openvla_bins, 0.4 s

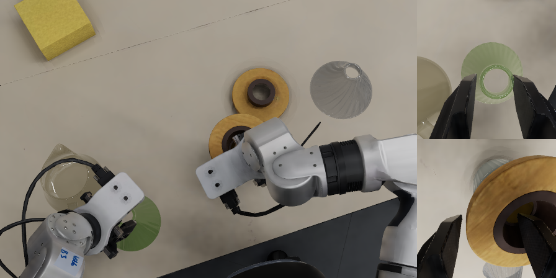R 66 38 848, -5 16 99, -46 -88 12, 49. L -125 114 842, 34 -6 94, 68 71 -20, 31. Camera 925, 0 -27 -96

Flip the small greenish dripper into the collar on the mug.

118 124 94 122 117 134 151 141 120 113 137 144 120 0
